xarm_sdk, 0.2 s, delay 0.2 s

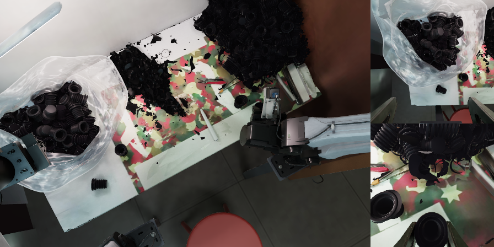R 192 -255 41, 71 -32 -62, -41 -91 0, 37. L 273 356 305, 48 -1 -88, 0 -100 1, 92. Camera 51 91 798, 26 -13 -96, -45 -89 0
right.set_servo_cartesian([191.5, -255.4, 40.9, 179.8, -51.6, -24.1])
right.set_gripper_position(345)
left.set_servo_cartesian([273.5, 355.8, 304.9, 179.2, -28.6, 0.6])
left.set_gripper_position(850)

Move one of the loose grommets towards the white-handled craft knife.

right.set_servo_cartesian([191.2, -254.7, 61.2, 179.0, -51.4, -22.8])
right.set_gripper_position(310)
left.set_servo_cartesian([273.5, 355.8, 305.0, 179.2, -28.7, 0.6])
